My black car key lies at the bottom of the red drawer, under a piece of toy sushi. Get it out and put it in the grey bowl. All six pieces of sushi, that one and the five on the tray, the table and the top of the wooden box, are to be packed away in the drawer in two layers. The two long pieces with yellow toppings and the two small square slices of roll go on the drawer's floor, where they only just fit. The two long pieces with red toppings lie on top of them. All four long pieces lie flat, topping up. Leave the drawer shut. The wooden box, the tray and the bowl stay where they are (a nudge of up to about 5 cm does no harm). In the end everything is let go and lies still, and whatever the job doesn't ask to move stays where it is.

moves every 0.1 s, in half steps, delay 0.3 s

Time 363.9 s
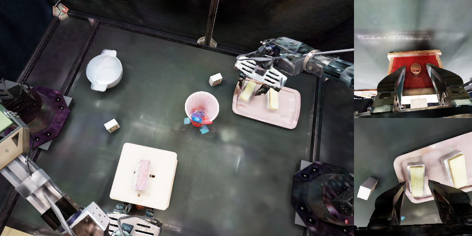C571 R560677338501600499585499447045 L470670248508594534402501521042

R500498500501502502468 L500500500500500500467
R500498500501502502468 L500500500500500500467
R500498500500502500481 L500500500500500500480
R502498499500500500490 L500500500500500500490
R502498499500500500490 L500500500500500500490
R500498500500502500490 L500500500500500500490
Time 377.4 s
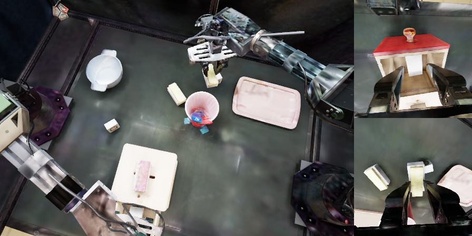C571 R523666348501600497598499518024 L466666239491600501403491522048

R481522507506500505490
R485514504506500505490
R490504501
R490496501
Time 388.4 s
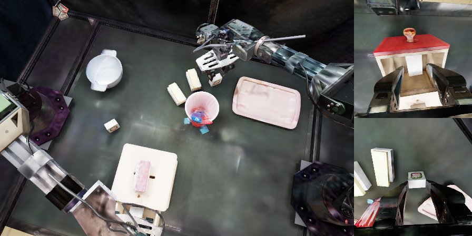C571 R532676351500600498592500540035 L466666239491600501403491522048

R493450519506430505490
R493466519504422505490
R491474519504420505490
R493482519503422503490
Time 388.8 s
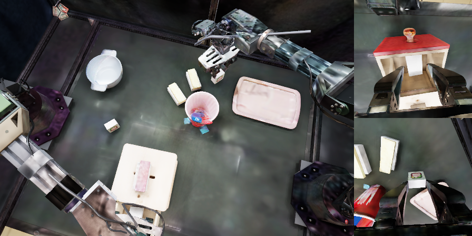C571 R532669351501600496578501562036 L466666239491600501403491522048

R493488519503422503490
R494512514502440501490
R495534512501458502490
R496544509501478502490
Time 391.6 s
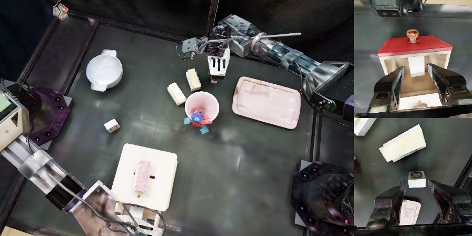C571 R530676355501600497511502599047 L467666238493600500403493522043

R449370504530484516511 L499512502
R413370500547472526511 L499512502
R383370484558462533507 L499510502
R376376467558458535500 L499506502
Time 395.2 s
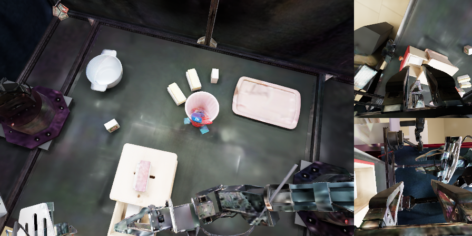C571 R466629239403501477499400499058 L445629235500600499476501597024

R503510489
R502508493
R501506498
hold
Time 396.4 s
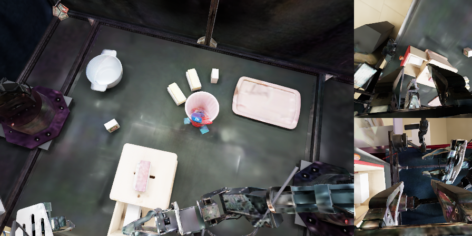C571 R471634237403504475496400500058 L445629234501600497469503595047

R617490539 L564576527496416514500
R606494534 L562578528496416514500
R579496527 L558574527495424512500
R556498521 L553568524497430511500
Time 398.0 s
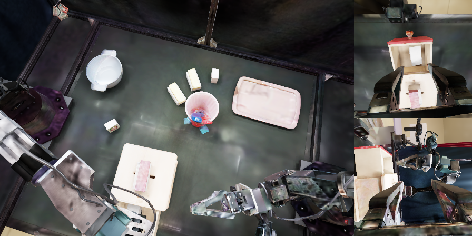C571 R504631246403502476498400500058 L465649240499599485403502523048

hold
hold
hold
hold
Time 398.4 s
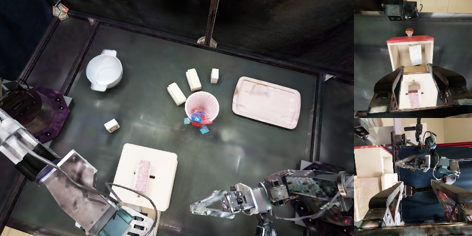C571 R504631246403502476498400500058 L466650241498599485403501522048

L496516501509498510500
L495532504518498520500
L494550502526498526500
L496556501528498525500
L499554498519500515500
L500546494508500506500
L502520491
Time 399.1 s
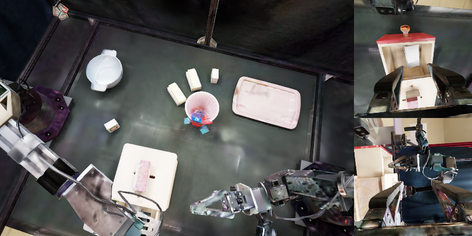C571 R504631246403502476498400500058 L465658242486599498403486519048

L502504491
L498496494
L498496494
L498494494
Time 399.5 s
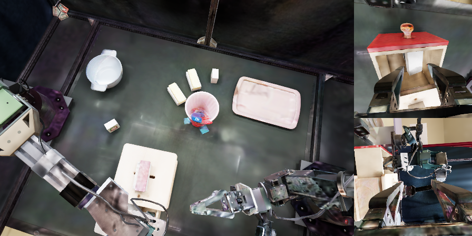C571 R504632246403502476498400500058 L465666242480598504404480517048

L498496494
L498496494
L496496495
L499496496
L501496498
L502496499
L502496499
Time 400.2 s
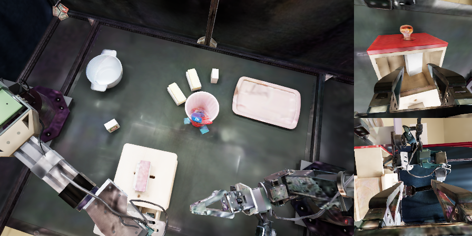C571 R504632246403502476498400500058 L465666242480598504404480518048

L502496499
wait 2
L502496499
L502496499
L502508499
L502518499
L502526499
L499534502
L495532506
L494526508
L492520509502502501493
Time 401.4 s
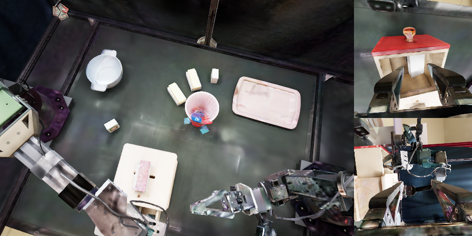C571 R504631246403502476498400500058 L466667241482598502403482518048

L494518508502502499493
L496516507501502498500
L500514508501502496500
L502510508500500494500
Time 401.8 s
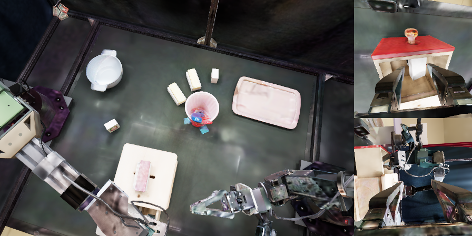C571 R504631246403502476498400500058 L466668240483598502403483518044

L503510510500500494500
L505510509500500492500
L504508507500500492500
L502508508502498491500
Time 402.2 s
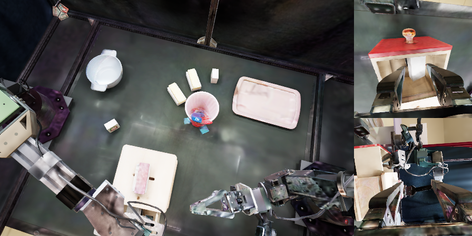C571 R504631246403502476498400500058 L465669240486599501403486519043

L503508510502498493500
L503510510500498494500
L503510510500498494500
L503508510
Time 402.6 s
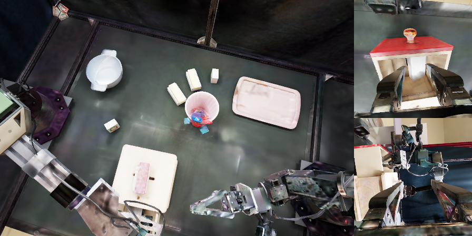C571 R504631246403502476498400500058 L466669240491600500402491520042

L500510508
L500508508
L500510508
L500510508
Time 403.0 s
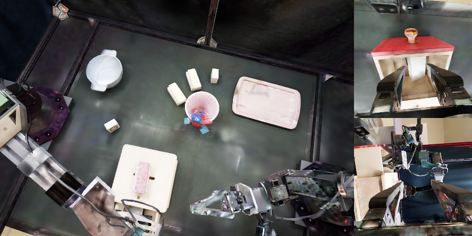C571 R504631246403502476498400500058 L466669240494600499402494519042

L500508508
L500508506
L501506504
L499504502
L499504502
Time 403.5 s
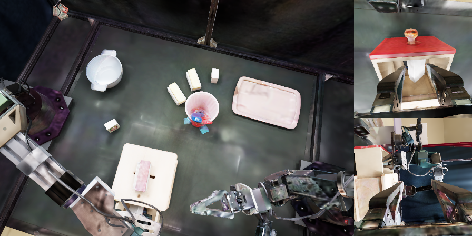C571 R504631246403502476498400500058 L466669240495600500402495519042

hold
hold
hold
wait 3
L500496500
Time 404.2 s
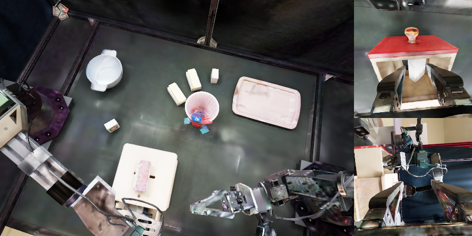C571 R504631246403502476498400500058 L466670241494600500402494519042

L502492499
L504488499
L505484496
L510480493498502494511
L514478492495502491511
L516476491495500489506
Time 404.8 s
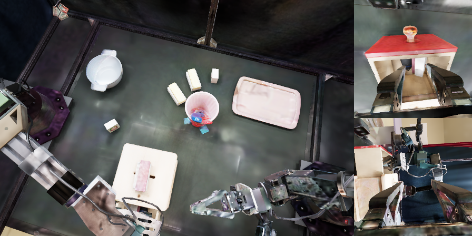C571 R504632246403502476498400500058 L466670242493600501402493518042

L516472489494500487500
L512464490494502487500
L508460491494502487500
L504466491495502491500
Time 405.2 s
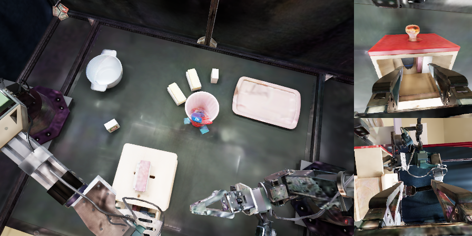C571 R504632246403502476498400500058 L467670242495600501402495518052

L502472491496502495500
L500478492
L502478493496502495500
L502478491496502495500
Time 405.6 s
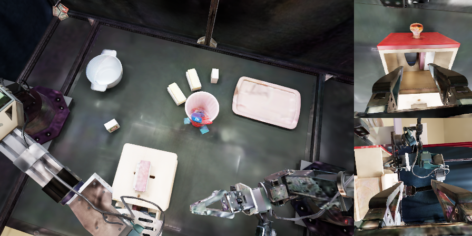C571 R504632246403502476498400500058 L468667242499600500402499518052

L502478491496502495500
L500482494
L500488494
L498494492
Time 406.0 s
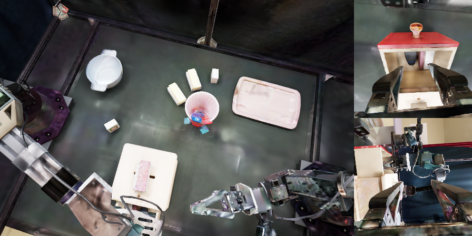C571 R504632246403502476498400500058 L468666242499600499402499518052

L498496494
L501496496
L504496499
L504496499
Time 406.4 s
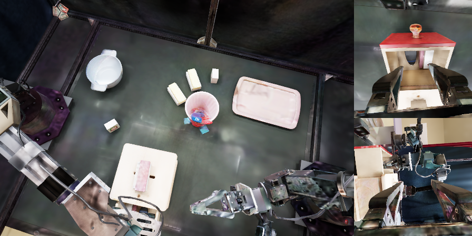C571 R504632246403502476498400500058 L468665241500600499402500519052

hold
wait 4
L496500501502500508486
L490500503503502516486
L486506508504502522491
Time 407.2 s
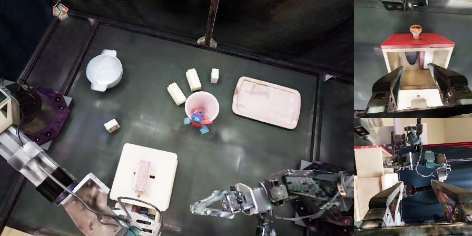C571 R504632246403502476498400500058 L468664241501600499402501519052

L484516511507502525500
L487520512508502527500
L487518512508502527500
L487520512508502527500
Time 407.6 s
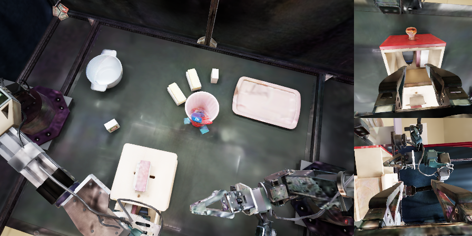C571 R504632246403502476498400500058 L466662240494600499402494520038

L487518512508502527500
L487522512508502527500
L487526512505502526500
L493536510503500518500
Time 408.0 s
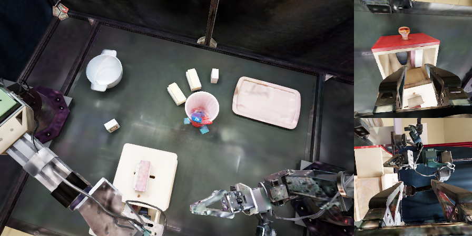C571 R504632246403502476498400500058 L464662241480598503404480521038

L494546508503500512500
L496550507502500508500
L494552508502500506500
L492544509504500507500
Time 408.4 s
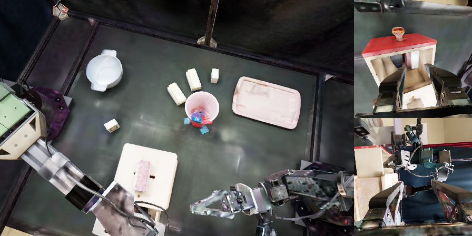C571 R504632246403502476498400500058 L463664242470595505407470521038

L493534510504500507500
L491528511504500507500
L491524511504500507500
L491524511504500507500
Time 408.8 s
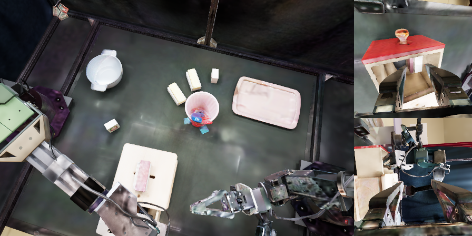C571 R504632246403502476498400500058 L463667241471596504407471521038

L491524511504500507500
L495518510502500506500
L498512509
L499506504
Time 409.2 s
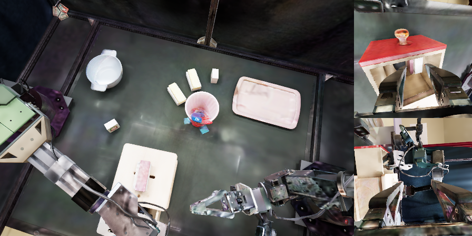C571 R504632246403502476498400500058 L463669242470595505407469521038

hold
hold
hold
hold
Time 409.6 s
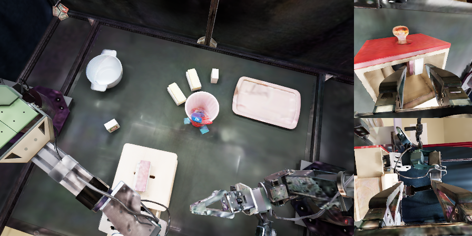C571 R504632246403502476498400500058 L462670243468595506408467521038

L496502501
L494500502
L494500500
L498496499
L498498499
L498502499
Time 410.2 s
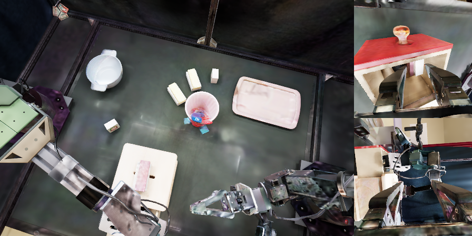C571 R504632246403502476498400500058 L462671243467594506408467521037

L499504498
L498508499
L497512497
L499514498
L498514499
L498510501
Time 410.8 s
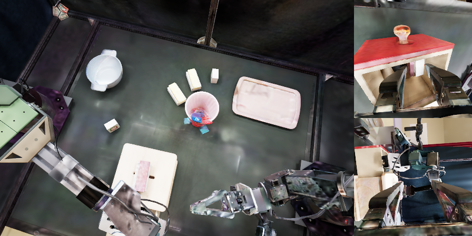C571 R504632246403502476498400500058 L462672243467594505408467521037

L498510501
L499510502
L499510502
L499512502
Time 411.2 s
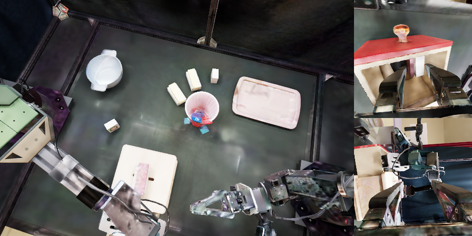C571 R504632246403502476498400500058 L462672243467594504408467521037

L499510502
L499510502
L499510502
L499510502
L499512502
L499510502
L499510504
L499512502
L501510502
L499510502
L502508501503502497500
L506508500503502495500
L510506499502502493500
L513506500502502493500
L515506500500500492500
L519504501499500488500
L519502501499500488500
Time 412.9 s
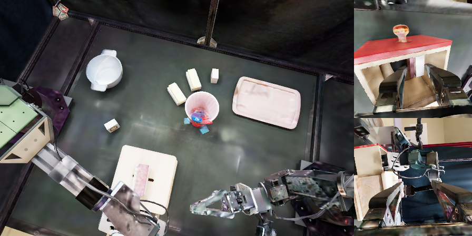C571 R504632246403502476498400500058 L462672242468595505408468521037

L520500503500500487500
L521500502500500487500
L521500502500498487500
L518500505499498490500
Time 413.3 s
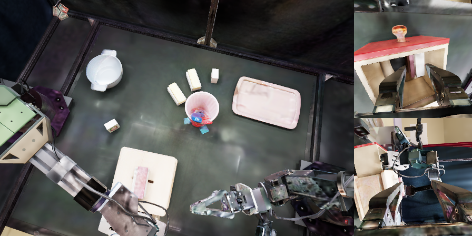C571 R504632246403502476498400500058 L462673241471596504407471522038

L514500504500498492500
L512500505500498494500
L512502505500498494500
L512502505
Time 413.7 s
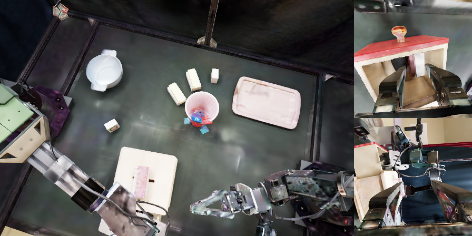C571 R504632246403502476498400500058 L464673241475597503406475522038

L512502505
L512502507
L512502507
L512500507
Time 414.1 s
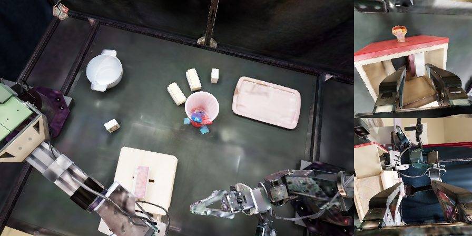C571 R504632246403502476498400500058 L464672241475597503406475522038

L512500507
L512500507
L512500507
L512500507
L512498507
L512498507
L512494507
L512494507
L512490507
L514488504
L512486507503498497500
L512484505502498499500
L511484503502498501500
L512484499
L512486497
